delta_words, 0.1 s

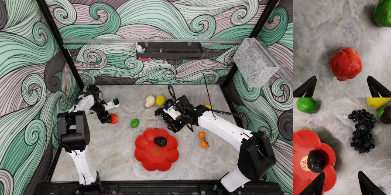R 149 754 437, -29 91 30, 74 1 67, 63. L -243 805 532, 28 94 19, 46 4 -88, 93. Camera 883, 0 76 64, 100 0 0

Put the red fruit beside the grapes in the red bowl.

R right 36 up 8 away 16 tipnear 1 cw 7 open 1 L right 9 down 13 near 4 tipnear 1 tipright 1 open 1
